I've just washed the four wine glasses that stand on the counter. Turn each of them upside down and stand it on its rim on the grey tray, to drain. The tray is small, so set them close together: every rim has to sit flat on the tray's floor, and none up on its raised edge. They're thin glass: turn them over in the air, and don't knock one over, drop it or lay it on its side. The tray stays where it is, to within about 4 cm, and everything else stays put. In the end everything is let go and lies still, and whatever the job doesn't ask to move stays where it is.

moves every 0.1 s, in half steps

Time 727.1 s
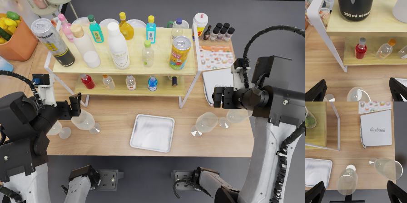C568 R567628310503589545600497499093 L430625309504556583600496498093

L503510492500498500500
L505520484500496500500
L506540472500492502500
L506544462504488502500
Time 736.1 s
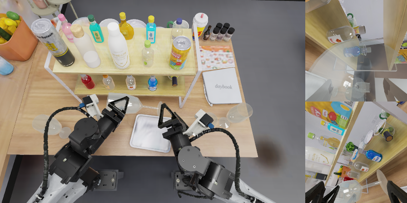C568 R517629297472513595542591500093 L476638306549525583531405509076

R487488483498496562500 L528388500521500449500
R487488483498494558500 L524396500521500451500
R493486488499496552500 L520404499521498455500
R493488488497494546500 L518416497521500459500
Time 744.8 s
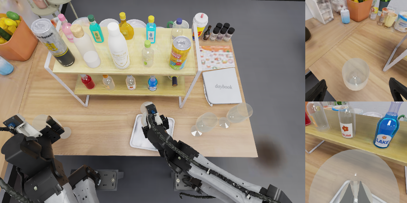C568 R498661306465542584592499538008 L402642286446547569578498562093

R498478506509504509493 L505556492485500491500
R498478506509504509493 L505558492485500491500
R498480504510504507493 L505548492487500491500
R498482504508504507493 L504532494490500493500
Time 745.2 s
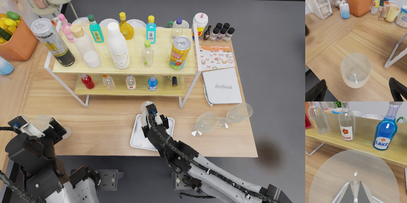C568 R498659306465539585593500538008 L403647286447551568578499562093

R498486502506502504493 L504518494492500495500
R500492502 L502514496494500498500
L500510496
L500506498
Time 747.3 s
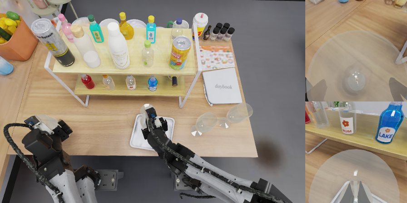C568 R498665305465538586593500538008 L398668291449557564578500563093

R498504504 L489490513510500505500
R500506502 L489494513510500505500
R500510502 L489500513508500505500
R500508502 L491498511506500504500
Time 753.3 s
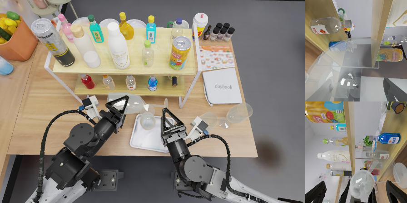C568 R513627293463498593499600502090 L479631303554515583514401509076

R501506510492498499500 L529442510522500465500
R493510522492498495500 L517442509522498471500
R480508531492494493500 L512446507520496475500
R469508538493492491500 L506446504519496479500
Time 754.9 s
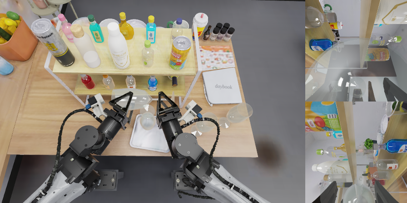C568 R510625307467498594496600500057 L483627305554501584501400501076

R486506497495492492500 L502496498
R488514497493492489500 L500496498
R488514497493492489500
R488514497493492489500
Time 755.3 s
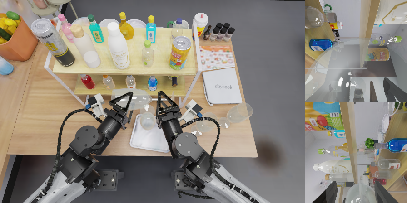C568 R509625307466498594496600501057 L483627305554501584501400501076

R490516497495494490500
R492518499495496490500
R496516500495498492500
R498512500496500494500
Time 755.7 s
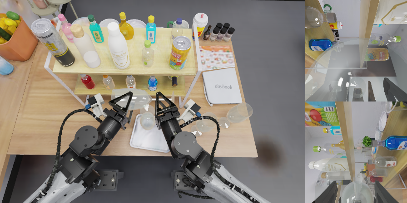C568 R508626307463502593499600498057 L483627305554501584500400501076

R500504500
hold
hold
R502496502
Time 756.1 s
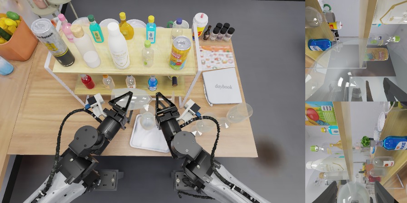C568 R508627307463503593501600497057 L483626305554501584500400500076

hold
hold
R500496500
R500496500
hold
R502496500
R502496500
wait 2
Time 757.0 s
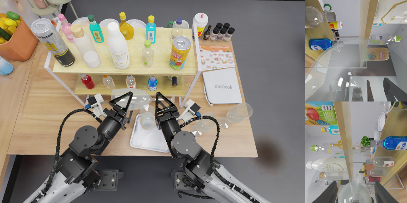C568 R508627307463503593501600497057 L483627305554501584501400501076

hold
hold
hold
R500498500500500500460
R500498500500500500460
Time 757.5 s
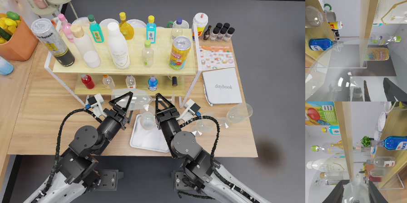C568 R508627307463502593501600498028 L483627305554501584501400501076

R500498500500500500462
R500498500500500500483
R500498500500500500493
R500500500500500500493
R500500500500500500493
hold
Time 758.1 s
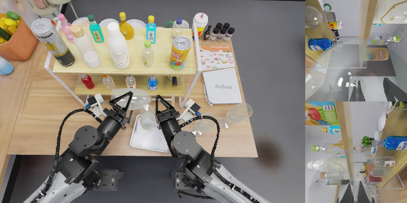C568 R508626307463502593500600498008 L483626305554501584500400501076

R500494500 L500506500500500500518
R500490500 L500510500500500500518
R500482500 L495516492500500500512
R500474500 L487528483
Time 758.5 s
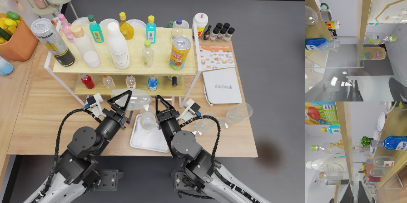C568 R508626307463503593501600497008 L483624304555497584498400498093

R500472500 L472534470496496504500
R502478502 L458548463491492507500
R506488496500498498493 L439554484485478511500
R509498489500494496493 L423562511481466513500
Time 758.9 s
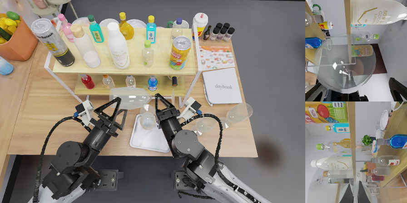C568 R507623307462502592501600498008 L476620297553489584493401492093

R511502487500494496493 L430566529479464515500
R514510471501486492493 L421556537479460515500
R513518459501478488493 L416538529481458513500
R508518462501478490493 L437532520483468511500
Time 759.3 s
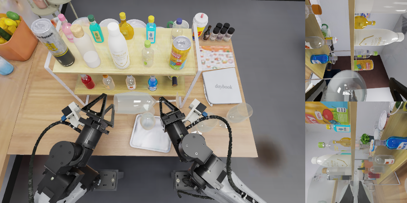C568 R511623303458504591506600498008 L465619300536492593495400493093

R511532455501472482493 L443522512485474509500
R512542447502466476493 L447530513481476511500
R516552441504464466493 L453536513481480511500
R516550437506462462493 L465538510481484511500
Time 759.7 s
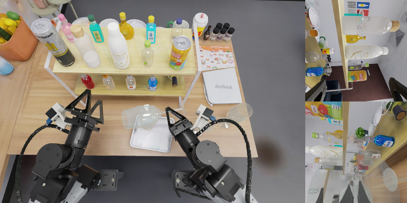C568 R517628296449510585520598501008 L456614300524489596495401490093

R511550449509464456493 L486550507479492511500
R511556457509468452493 L495558508477496511500
R512556469511472449493 L497558510479498511500
R516548475515476449493 L497556510479498511500
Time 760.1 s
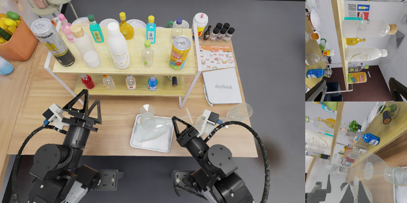C568 R522635291445520581543590507008 L455614300523490597495401491093

R521534487519482451493 L499554510481498509500
R524522496523486451493 L501554508481498509500
R527512510527492454493 L501550508483500509500
R529502522531498456493 L501544508486498507500
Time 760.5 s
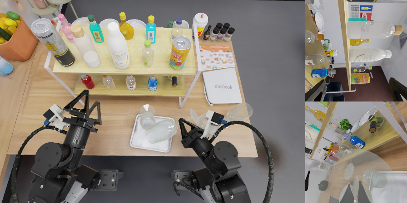C568 R530640292452529583565575512008 L455616300522494597497400495093

R526494532533500456493 L502536506488500505500
R525496542533502456493 L502528506492500505500
R513496547533498454493 L500518506
R501494546535492454493 L502508504
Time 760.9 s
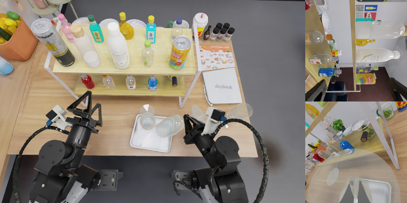C568 R534643297460532586581556517008 L455620301522499597499400499093

R487490539535484454493
R478488535533478454493
R466488526531472456493
R459492521531468458493
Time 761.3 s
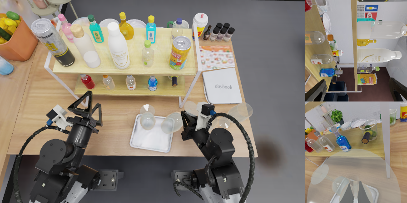C568 R531646301459536584590533530008 L455621301522500598500400500093

R455498517531464462493
R451502513530464464493
R451514511526464468493
R451518507524466473493
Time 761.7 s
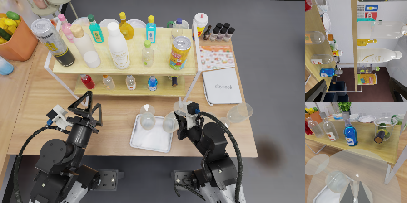C568 R525651302453540579588512546008 L455621301522500597500400500093

R466508506521476483493
R472504504520482493493
R474500504520486499493
R476504504516488501493
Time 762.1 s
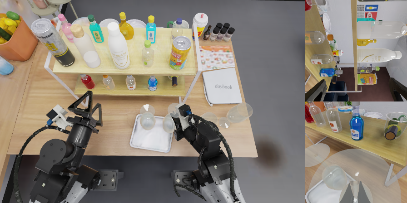C568 R523656302450542576585504553008 L455621301522500597500400500093

R476500504516490503493
R480492507516492503493
R484492507514494505493
R487496509514496505493
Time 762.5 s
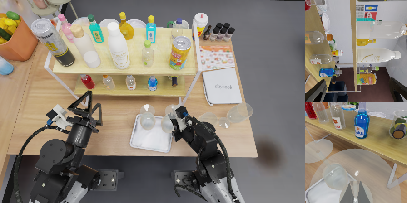C568 R521658302448541575583502556008 L455620301522499597500400499093

R488498507512498507493
R488496507512498507493
R490488505512498507493
R491482507512500507493
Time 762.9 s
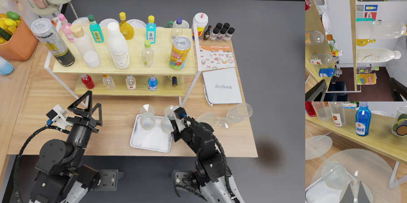C568 R520661302448541575583501556008 L455620301522499597500400499093

R491480507512500507493
R491484507510498507493
R492482505509498509493
R494484506510498507493
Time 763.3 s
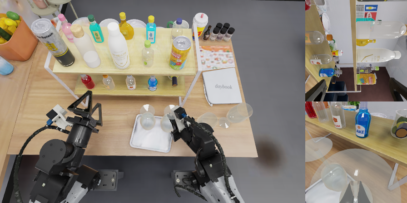C568 R520660302448539576583500556008 L455620301522499597500400499093

R494486504508498507493
R494490502504498504493
R496492500
R496496500
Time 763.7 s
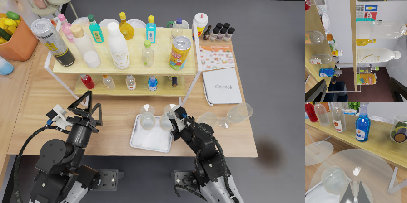C568 R520659303447536577582500557008 L455620301522499597500400499093

hold
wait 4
R498502500
R494506500
R494516502
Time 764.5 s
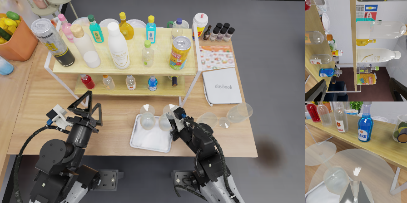C568 R519659303446536576582501558008 L455620301522499597500400499093

R496526504
R502526506
R504526504
R504518506
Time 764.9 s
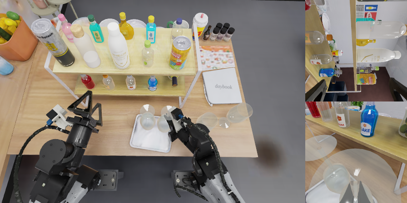C568 R517663302445538574581502559008 L455620301522499597500400499093

R506518506504504498493
R506514506
R506516504
R506518504
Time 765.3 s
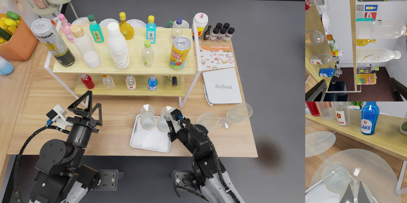C568 R517665303445537575581502559008 L455620301522499597500400499093

R506516504
R506514504
R506510502
R508508503
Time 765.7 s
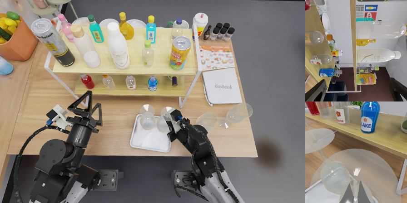C568 R517666303445537575581502559008 L455620301522499597500400499093

R508510503
R508508503
R508506503
R508506503
R508506503
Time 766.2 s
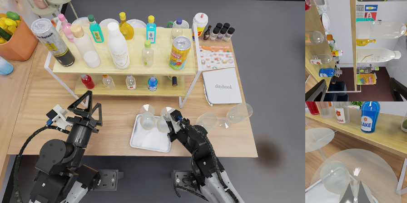C568 R517667303445537575581501559008 L455620301522499597500400499093

R506506502
R506504502
R504502502
hold
